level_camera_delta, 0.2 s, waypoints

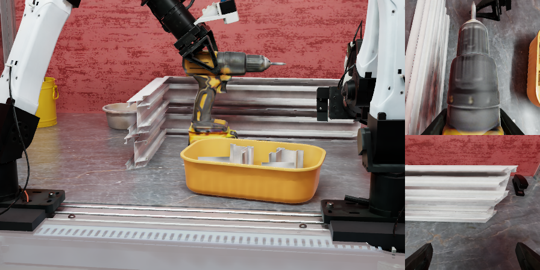R 305 251 1233, 7 33 94, 100 -1 -7, 91. L 27 162 1260, 64 77 -2, -10 6 -99, 50. Camera 351, 0 24 97, 100 0 0

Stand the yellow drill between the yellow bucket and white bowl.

R500500500 L500483499500501500458
